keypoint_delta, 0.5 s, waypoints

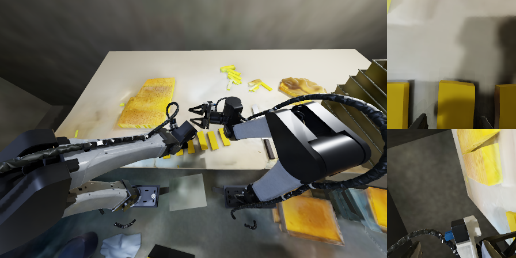R -13 426 292, -97 11 21, 5 96 -27, 60. L -90 544 203, -8 91 41, 98 0 18, 50. Camera 571, -1 89 46, 100 1 0

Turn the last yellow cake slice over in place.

R500500501500495500500504498 L458467452506501501497501500
